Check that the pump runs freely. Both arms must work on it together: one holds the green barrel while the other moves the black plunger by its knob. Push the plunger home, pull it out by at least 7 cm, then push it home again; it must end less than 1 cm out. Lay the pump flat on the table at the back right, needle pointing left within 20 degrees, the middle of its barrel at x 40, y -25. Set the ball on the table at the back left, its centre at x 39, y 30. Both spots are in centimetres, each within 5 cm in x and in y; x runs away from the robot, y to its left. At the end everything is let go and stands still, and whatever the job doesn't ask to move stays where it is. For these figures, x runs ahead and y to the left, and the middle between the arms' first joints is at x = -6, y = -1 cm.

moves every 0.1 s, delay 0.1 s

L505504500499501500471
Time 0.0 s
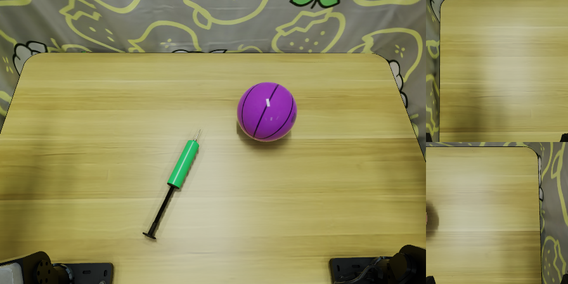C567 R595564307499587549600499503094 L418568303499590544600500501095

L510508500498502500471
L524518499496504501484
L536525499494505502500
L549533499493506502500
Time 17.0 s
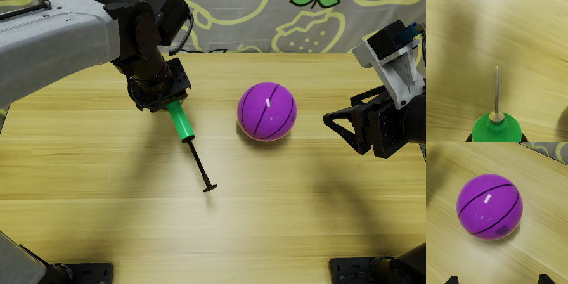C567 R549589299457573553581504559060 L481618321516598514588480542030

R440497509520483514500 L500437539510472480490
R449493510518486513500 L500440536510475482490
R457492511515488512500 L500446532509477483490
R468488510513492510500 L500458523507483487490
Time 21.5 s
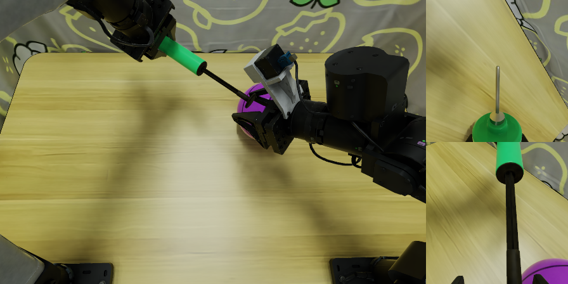C567 R515597307431552550559501581052 L480596338529589536555454569030

R498492509502503501500
R498494508501503501500
R499496505
R500499503
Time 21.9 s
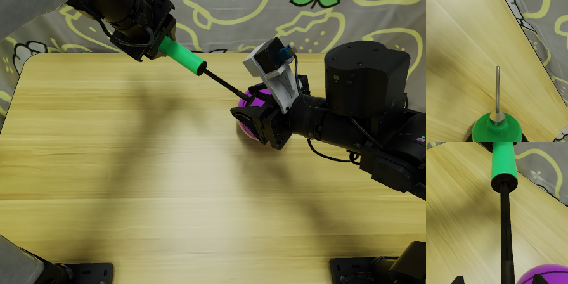C567 R514595309432551552561500579052 L480596338529589536555454569030

hold
hold
hold
R500503500500499500493
R500505500500499500493
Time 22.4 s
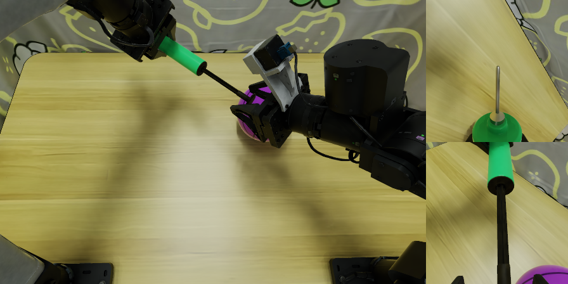C567 R514595309432551553562500579051 L480596338529589536555454569030

R501505500500499500468
R502505500500500500471
R502506499500500499484
R502506498499499500490
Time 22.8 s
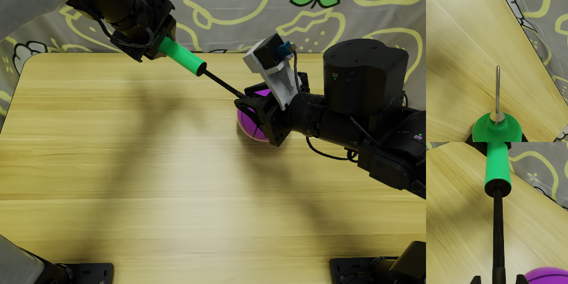C567 R514595310432550554562500578027 L480596338529589535556454569030

R502505498499499500490
R502506498499499500490
R498504501
R494501503
R483500511
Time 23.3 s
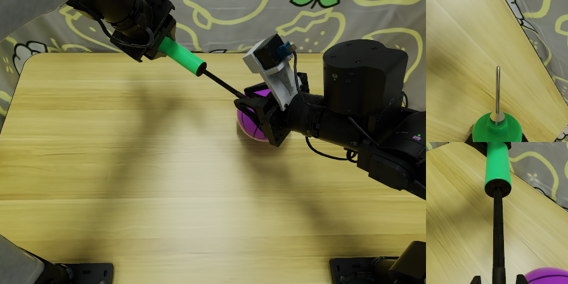C567 R514595310432550554562500578027 L479596338529589536556454569030

R475499519
R466499525
R463498527
R464498526 L502498499
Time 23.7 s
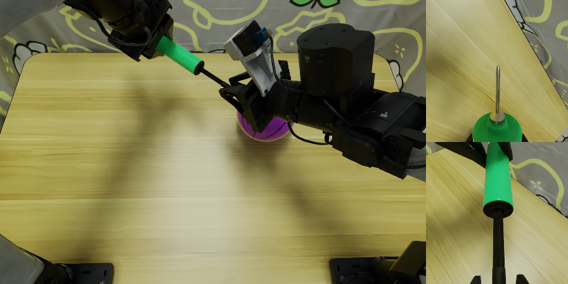C567 R506595317431550553561500579027 L478596339528589536555454570030

R465498525 L502498499
R474501518 L502498499
R481503512 L502498499
R489502505 L504498498
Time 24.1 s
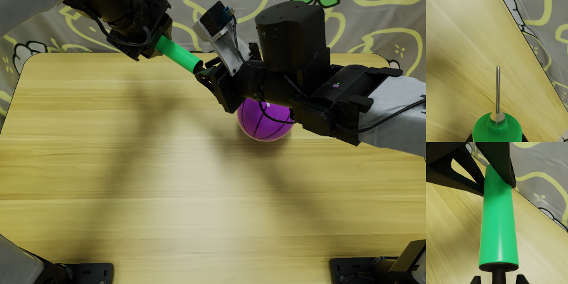C567 R496595324431550552560500580027 L477596339527589537555455570030

R492501503 L507498497
R497503500 L508498496499502498490
R501506496 L509498496499502498490
R512506488 L509498496499502498490
R522506480 L508498496499502498490
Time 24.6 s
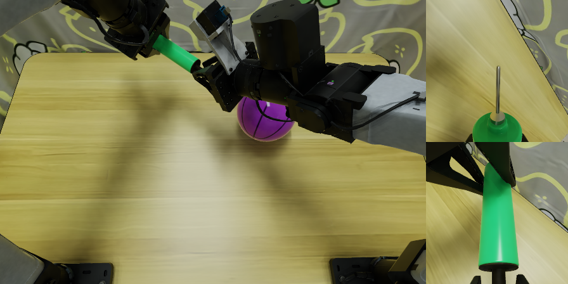C567 R496596324431550552561501580027 L477597339525589537555455570030

R533506471 L507498497499502497490
R539504467 L500497500
R540504467 L491496506
R539504468499498498490 L487496510503497501490
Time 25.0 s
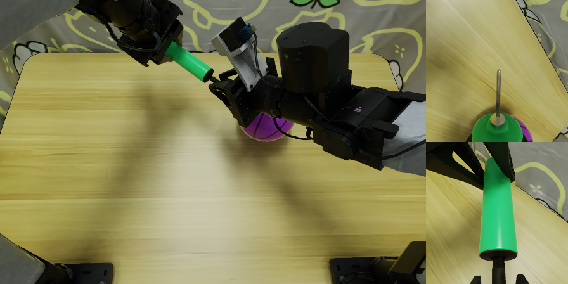C567 R504597318432549555563501578027 L483597336531589532557455569030

R529501473499497498490 L485497511503496502490
R522499478498497498490 L486497510503496503490
R514499486498498498490 L490498507503496503490
R509501489498498498490 L493500505502497503490
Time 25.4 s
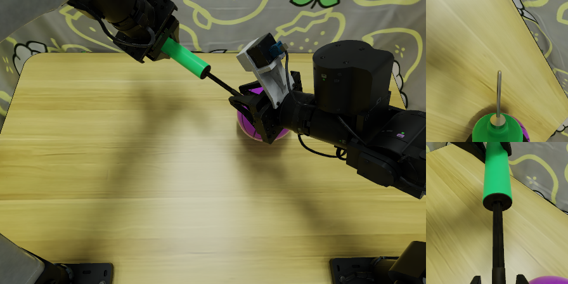C567 R512596312432549555563499578027 L482596337533589533556454569030

R507503491498498499490 L493501504502497504490
R506503491498498499490 L493501504502497504490
R506503491498498499490 L493501504502497504490
R506503491498498499490 L494501504502497503490
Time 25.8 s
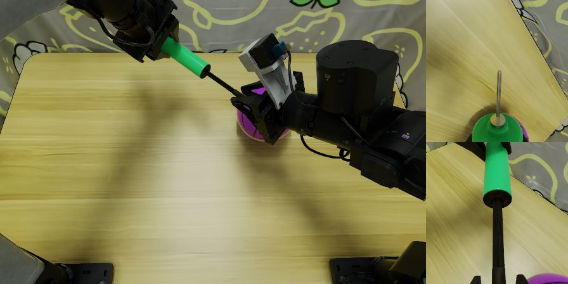C567 R513595311432549555563499578027 L481596337533589533556454569030

R505503493498498499490 L494501504502497503490
R503502495 L495501503502498503490
R501502497 L496501503
R500502497 L498501502
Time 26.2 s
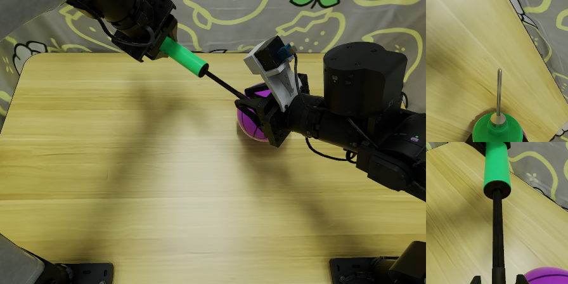C567 R514595310432550554562500578027 L480596337530589534555454570030

R500502498
R500502498
R500502498
R500502499
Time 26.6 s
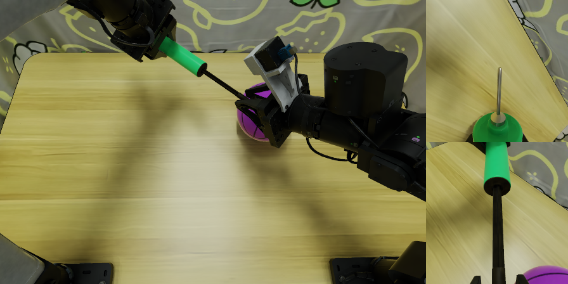C567 R514596310432550554562500578027 L480596338529589535555455570030

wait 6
R495498502
R492496505
R481496513
R471495521
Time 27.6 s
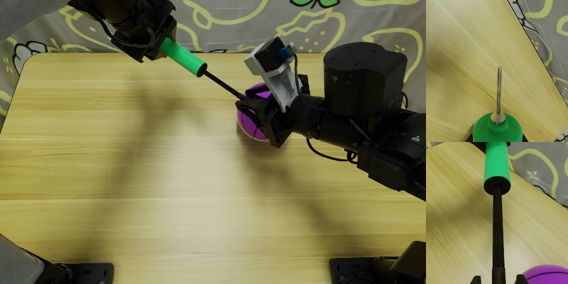C567 R514596310432551553562500578027 L479597338528589536555455570030

R461495528 L503499498
R456494531 L507499494498503497490
R456493531 L510499493497503496490
R457493530 L511499492497504496490
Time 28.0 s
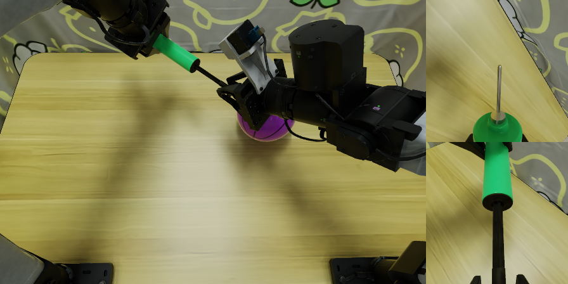C567 R505596318432553551561500580027 L476596340524589538555455571030

R466495524502502502490 L511499493497504496490
R473497518502502502490 L510499493497503496490
R482497512502502502490 L510499493497503496490
R486498508502502502490 L510499493497503496490
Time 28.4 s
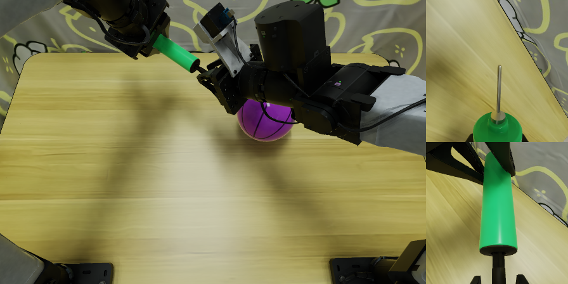C567 R497596324432553551561500579027 L476596340524589538555455570030

R489498507 L509499494498503496490
R489498506 L508499494498503496490
R489498507502501501527 L507499495498502497490
R489498507502501501527 L505499496498502497490
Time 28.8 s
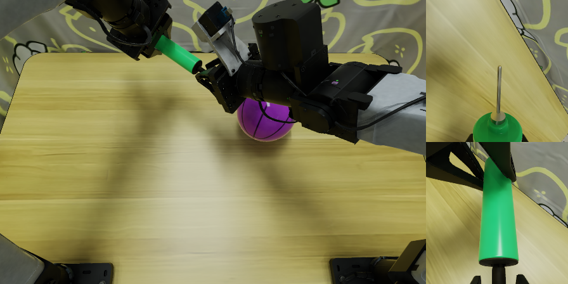C567 R496596324432553551561501579031 L478596339527589537555455570030

R489498508502502501519
R494494511503503502500 L488501504501496504490
R494488514504503502500 L483501507502495506490
R493487516504503502500 L484501506502495506490
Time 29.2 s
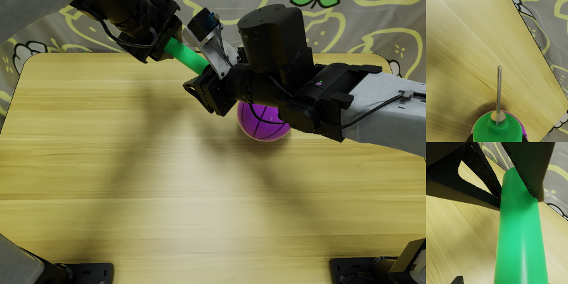C567 R493599324432554549559502581053 L483596337535588533556453568030

R493489515504503501500 L486501506502496506490
R495493512503503501500 L488501505501496505490
R499495509503504500500 L492501503501497504490
R501495508502504500500 L495502501
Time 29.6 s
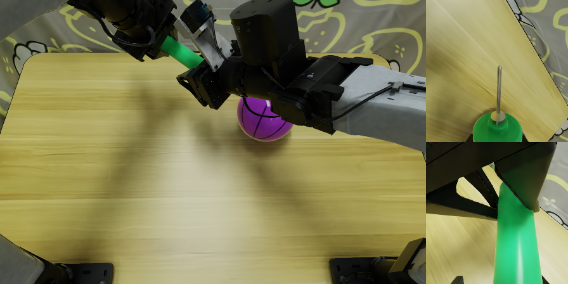C567 R490597326431553550559502581053 L481596338531588535556453569030

R502493508503503500500 L498502500
R502493508503503501500 L499502499
R502494507503503500500 L500502499
R503494507503503500500 L501502498
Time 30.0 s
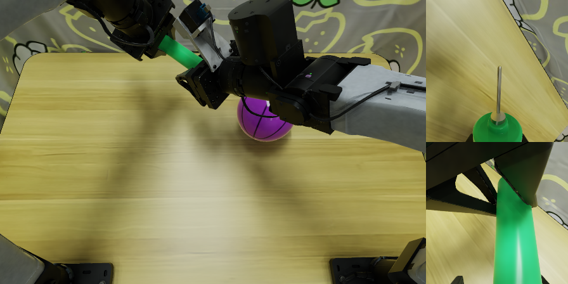C567 R490597326431552550560502580053 L479596338528589536556454569030

R502494507502503500500 L501502498
R502494506502502500500 L501502498
R502496505 L501502498
R502500502 L501502498
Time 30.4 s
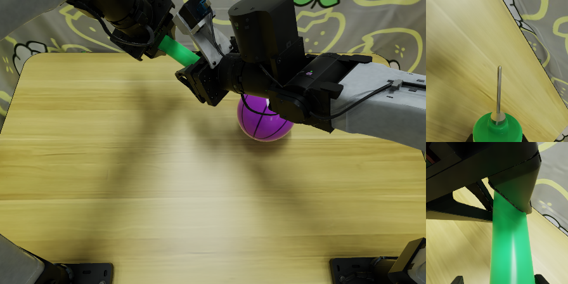C567 R489596327431551552561501580053 L479596338528589536556454569030

R502501501 L501502499
R502501501 L501502499
R502501501 L501502499
L501502499
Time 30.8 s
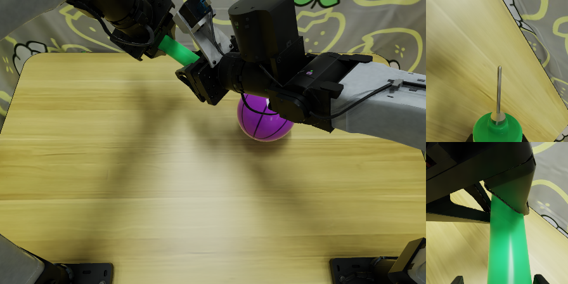C567 R490595327432551552561500579053 L479596338528589536556454569030

L501502499
L501502499
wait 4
R501501501
R503501503
R503501503500500500464
